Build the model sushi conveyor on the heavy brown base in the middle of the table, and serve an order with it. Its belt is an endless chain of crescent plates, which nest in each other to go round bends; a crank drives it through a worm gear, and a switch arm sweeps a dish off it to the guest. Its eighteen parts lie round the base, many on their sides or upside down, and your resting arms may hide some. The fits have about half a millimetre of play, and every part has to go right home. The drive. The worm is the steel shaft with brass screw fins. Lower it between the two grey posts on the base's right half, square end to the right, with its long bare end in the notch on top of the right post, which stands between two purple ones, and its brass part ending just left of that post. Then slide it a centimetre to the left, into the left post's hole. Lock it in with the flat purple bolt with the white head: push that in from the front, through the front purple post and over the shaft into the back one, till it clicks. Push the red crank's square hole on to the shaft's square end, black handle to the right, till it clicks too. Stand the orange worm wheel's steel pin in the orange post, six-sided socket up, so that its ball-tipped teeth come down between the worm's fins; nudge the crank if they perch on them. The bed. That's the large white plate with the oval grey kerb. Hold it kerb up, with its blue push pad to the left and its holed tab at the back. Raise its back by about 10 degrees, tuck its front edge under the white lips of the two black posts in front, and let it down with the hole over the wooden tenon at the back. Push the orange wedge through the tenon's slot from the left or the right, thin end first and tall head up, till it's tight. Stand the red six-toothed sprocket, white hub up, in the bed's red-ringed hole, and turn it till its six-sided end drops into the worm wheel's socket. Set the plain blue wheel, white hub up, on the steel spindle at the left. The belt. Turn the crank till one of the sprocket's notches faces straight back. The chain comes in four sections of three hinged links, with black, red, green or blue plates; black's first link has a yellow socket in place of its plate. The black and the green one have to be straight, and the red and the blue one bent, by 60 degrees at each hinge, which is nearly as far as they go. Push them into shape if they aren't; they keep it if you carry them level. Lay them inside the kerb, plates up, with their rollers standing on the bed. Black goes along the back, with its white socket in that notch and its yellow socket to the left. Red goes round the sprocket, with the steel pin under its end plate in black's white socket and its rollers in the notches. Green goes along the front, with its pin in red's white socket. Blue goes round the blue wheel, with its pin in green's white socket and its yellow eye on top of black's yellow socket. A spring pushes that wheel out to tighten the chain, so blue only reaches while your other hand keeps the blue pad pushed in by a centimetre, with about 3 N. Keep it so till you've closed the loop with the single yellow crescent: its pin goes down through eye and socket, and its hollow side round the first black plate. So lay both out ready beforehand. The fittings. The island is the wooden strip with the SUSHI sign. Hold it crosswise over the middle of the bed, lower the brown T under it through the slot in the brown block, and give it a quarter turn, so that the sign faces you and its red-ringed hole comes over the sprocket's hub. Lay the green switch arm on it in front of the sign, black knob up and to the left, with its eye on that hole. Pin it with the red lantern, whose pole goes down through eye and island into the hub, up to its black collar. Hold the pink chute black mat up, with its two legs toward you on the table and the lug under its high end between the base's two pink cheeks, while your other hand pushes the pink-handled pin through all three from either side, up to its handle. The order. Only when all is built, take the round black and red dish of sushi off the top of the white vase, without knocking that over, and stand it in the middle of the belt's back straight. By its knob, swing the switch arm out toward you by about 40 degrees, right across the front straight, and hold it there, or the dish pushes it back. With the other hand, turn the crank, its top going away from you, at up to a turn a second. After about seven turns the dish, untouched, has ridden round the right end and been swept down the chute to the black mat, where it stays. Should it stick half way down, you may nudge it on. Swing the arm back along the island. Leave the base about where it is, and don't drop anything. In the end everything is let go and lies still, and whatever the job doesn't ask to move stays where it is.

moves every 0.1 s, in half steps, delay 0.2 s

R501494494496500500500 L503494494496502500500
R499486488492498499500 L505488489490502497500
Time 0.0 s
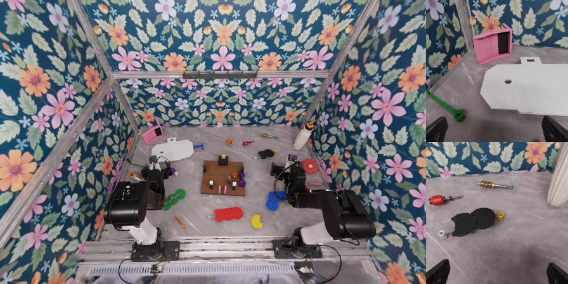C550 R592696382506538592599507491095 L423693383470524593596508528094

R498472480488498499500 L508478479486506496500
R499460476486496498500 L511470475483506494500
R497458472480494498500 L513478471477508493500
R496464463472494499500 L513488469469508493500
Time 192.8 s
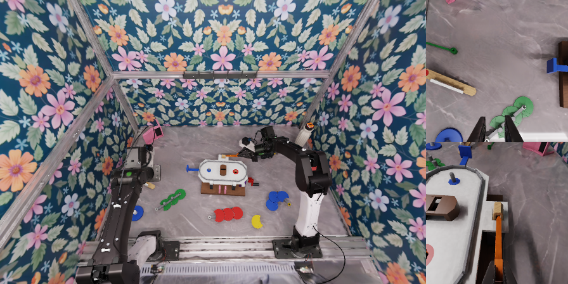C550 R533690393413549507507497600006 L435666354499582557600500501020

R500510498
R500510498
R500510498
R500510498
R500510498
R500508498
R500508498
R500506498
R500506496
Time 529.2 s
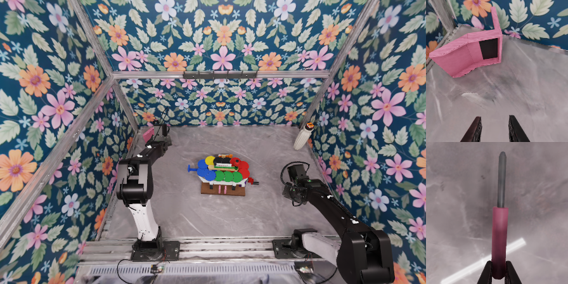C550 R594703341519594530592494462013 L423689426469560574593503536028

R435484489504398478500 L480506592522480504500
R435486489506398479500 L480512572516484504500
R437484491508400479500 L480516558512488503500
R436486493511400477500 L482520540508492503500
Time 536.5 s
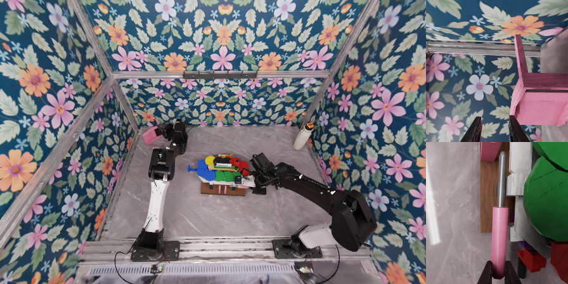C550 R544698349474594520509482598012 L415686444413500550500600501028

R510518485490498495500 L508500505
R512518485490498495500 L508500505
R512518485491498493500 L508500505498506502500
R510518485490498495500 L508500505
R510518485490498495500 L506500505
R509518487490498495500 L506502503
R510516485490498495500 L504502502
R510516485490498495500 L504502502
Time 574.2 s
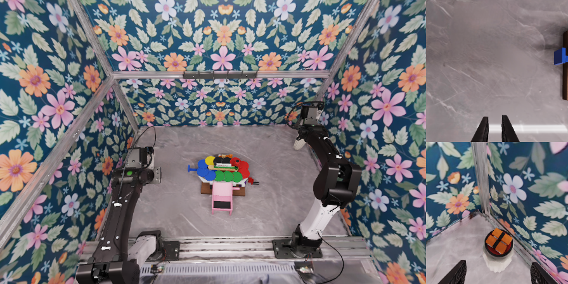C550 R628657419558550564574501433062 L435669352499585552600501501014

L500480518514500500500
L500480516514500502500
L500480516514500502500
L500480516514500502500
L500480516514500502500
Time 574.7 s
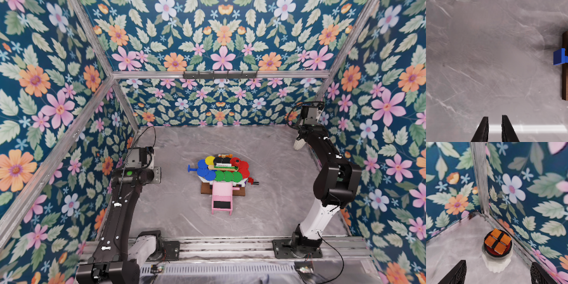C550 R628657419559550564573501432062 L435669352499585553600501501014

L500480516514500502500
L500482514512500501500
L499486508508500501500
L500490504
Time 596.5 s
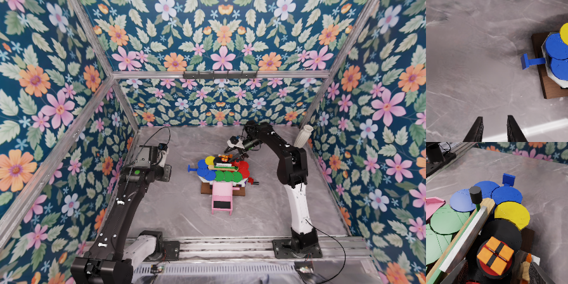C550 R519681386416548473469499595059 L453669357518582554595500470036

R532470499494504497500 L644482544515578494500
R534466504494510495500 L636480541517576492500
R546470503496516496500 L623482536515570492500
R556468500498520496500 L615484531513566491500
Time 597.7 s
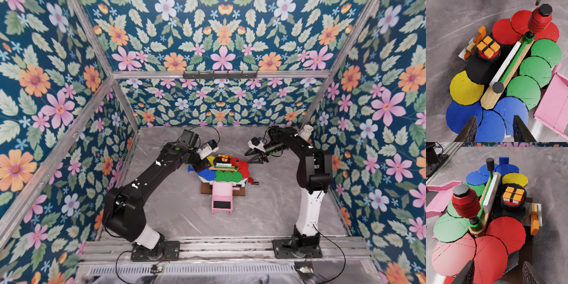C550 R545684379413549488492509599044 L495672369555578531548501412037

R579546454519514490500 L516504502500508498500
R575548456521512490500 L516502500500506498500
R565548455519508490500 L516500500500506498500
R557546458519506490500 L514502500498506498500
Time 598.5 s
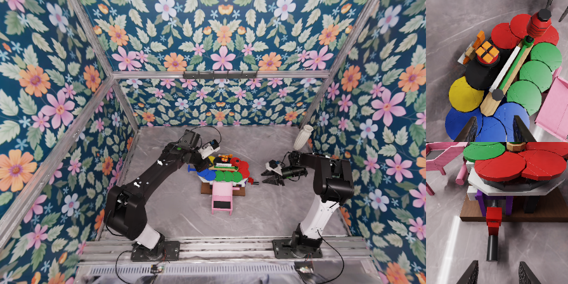C550 R565703361413550502507507600039 L496673370555577531547502412037

R494514501513498489500 L512500501498506498500
R487506507511498491500 L510498501
R493498507509500491500 L508496499
R500494504507502493500 L506494499
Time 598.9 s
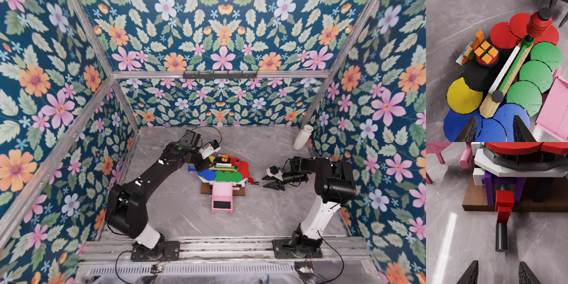C550 R564707360414551504507503600039 L497674370556578529546501411037

R504492502505502492500 L506496499
R506490503503502492500 L506496499
R506490501503500492500 L506496499
R504488500503500492500 L506496499
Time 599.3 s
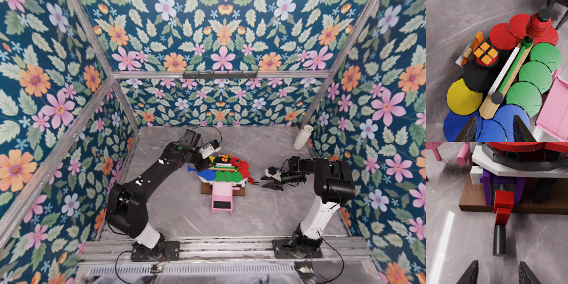C550 R563708360414551505507501600039 L497673370556577529545501411037

R504488500503500492500 L506496499
R504488500503500492500 L504496498
R504488500503500492500 L504498498
R504488500503500492500
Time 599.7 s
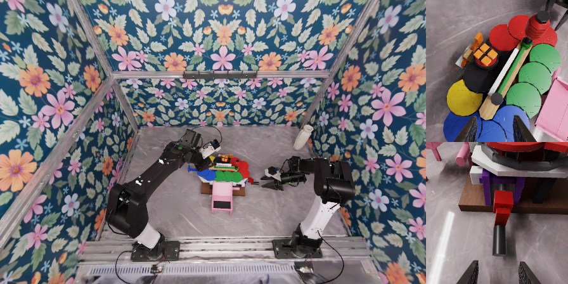C550 R563708360414551505507501600039 L498673370557577529545501411037

R504490500503500494500
R504496498
hold
hold
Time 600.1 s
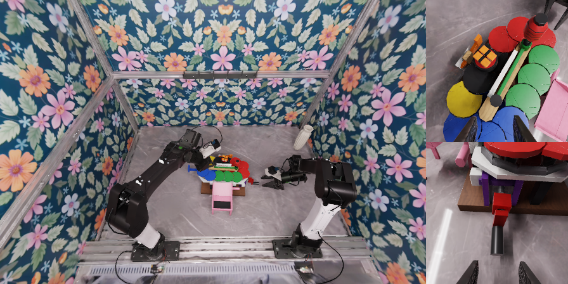C550 R564706361415553507507499600039 L498673370557577529545501411037

hold
hold
hold
hold
hold
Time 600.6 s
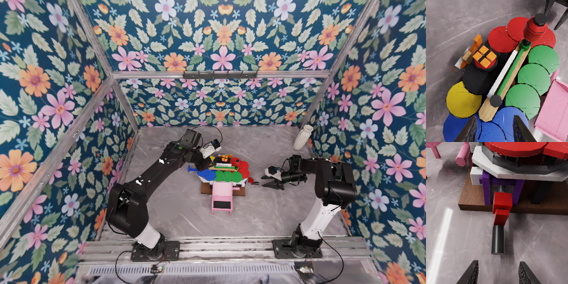C550 R564707360416553506507499600039 L498673370557577529545501410037

hold
hold
R486508502 L510512505
R472518503 L519524510
R461524504500502500500 L525532515
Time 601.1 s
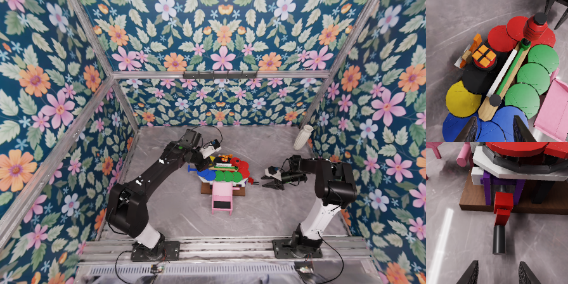C550 R564707360416554506507500600039 L498673370557577528544500410037

R461526506 L524532519504498498500
R468520513 L518528518504496498500
R474516517 L514526518504496498500
R482510514 L507524513502494500500
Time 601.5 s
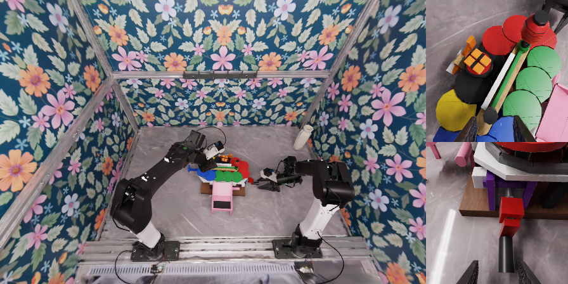C550 R558710359416554504506502600039 L503677371558577527542500409037

R491506511 L501520510502494500500
R495504510 L495516506500492502500
R497504506 L493514505500492502500
R496504504 L493514505500492502500
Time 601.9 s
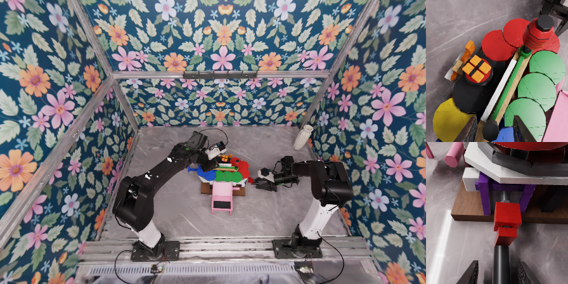C550 R556711361416554506508501600039 L504678372559576527541501409037

R496504502 L493514505500494502500
R496504502 L493514505500494502500
R496504502 L494514503500494502500
R496504502 L494514503500494502500
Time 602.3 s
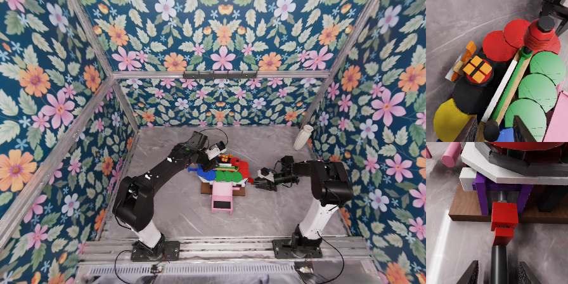C550 R556711361416554506508501600039 L504678372559576527541501409037

R496504502 L494514503500494502500
R496504502 L494514503500494502500
R496504502 L494514503500494502500
R496504500 L494512503
R496502500 L496506504
R498502500 L498500504
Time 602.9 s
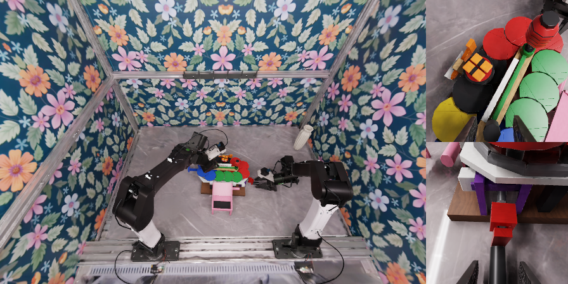C550 R556711361416554507508500600039 L504680372558577528543501410037

hold
hold
hold
hold
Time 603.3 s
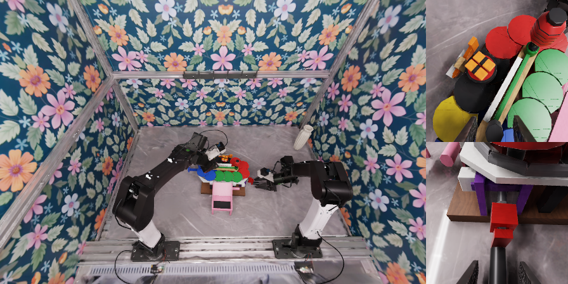C550 R556711361416554507508500600039 L504680373557577529544501410037

R500500498498500502494 L500500500500500500494
R500502498498500502494 L498500500500500500494
R500502498498500502488 L500500500500500500488
R500500498498500502488 L500500500500500500488
R500500498498500502488 L500500500500500500488
R500500498498500502488 L500500498500500500488
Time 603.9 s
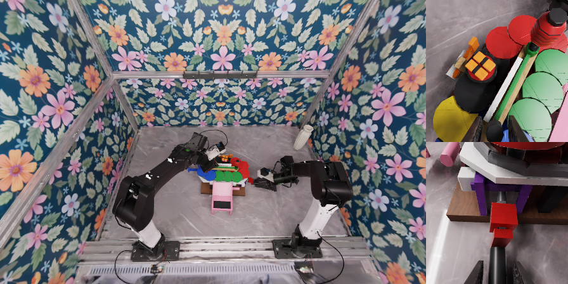C550 R556711361416554507508500600024 L504680373557577529544501410021

R500502498498500502489 L500500500500500500490
R500502498498500502491 L498500500500500500492
R500500498498500502492 L500500498500500500495
R500500498498500502495 L500500498500500500495
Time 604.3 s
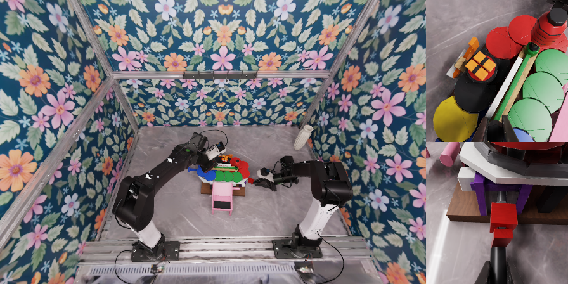C550 R556711361416554507508500600015 L504680373557577529544501410014

R500502498498500502504 L500500498500500500504
L498500498
hold
hold
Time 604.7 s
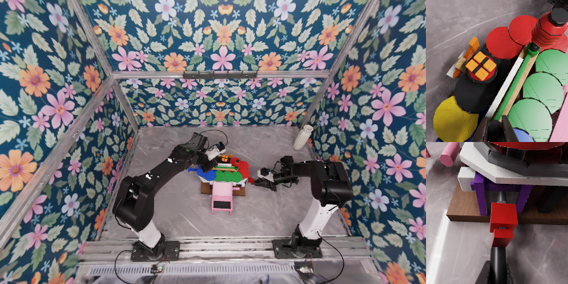C550 R556711361416554507508500600015 L504680373557576529544502410014

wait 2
L500500482
L499500468498498500500
L503502452
L506502444
L510502445
L512500447
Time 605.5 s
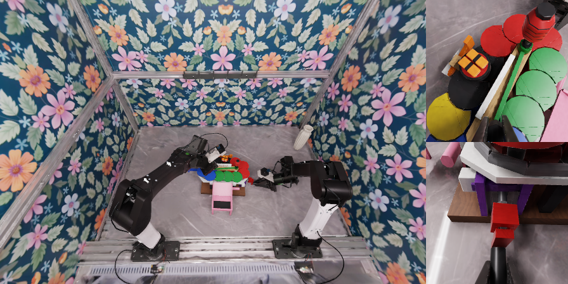C550 R556712361415553506508501600015 L504680368558576530544502410014

L516500449
L519500452
L516500464
L513500473
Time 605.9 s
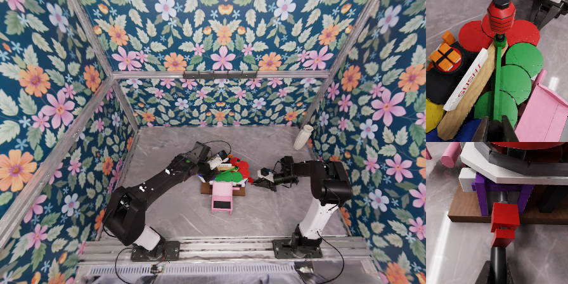C550 R556712361415553506508501600015 L507680359558576529543501410014

L505500487
L499500494
hold
hold
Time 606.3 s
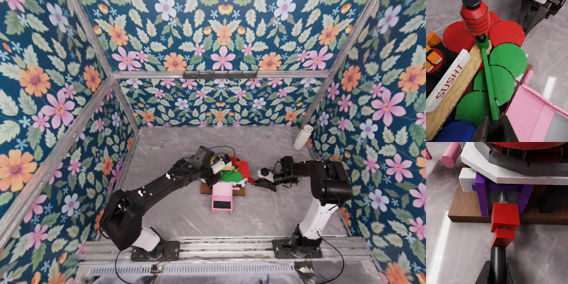C550 R556712361415553506508501600015 L509680356558576529544501410014

hold
hold
hold
hold
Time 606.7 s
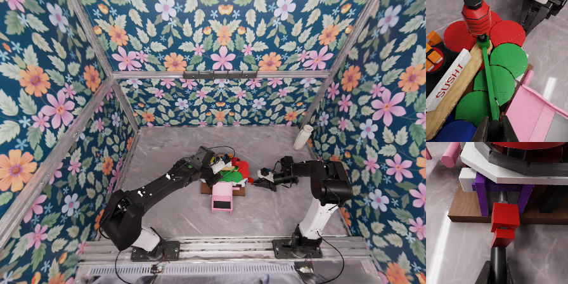C550 R556712361415553506508501600015 L509680356557576529545501410014

hold
hold
hold
hold
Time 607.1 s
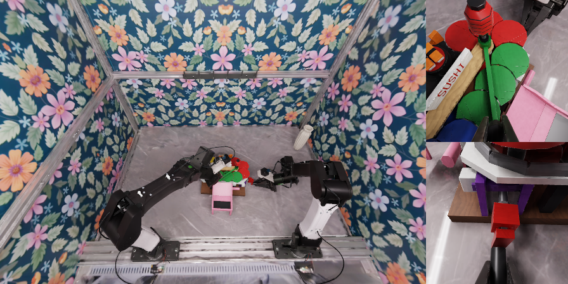C550 R556712361415553506508501600015 L509680356557576530545501411014

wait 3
R495496491
R490492481502498502500
R488476464
R486458448502498504500
R486436458
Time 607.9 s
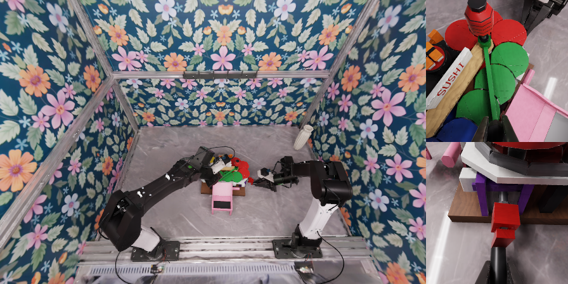C550 R556711360415553506508501600015 L509680356557577530545501411014

R486420476
R487420509499498506500
R488422537501498506500
R489444561503498508500
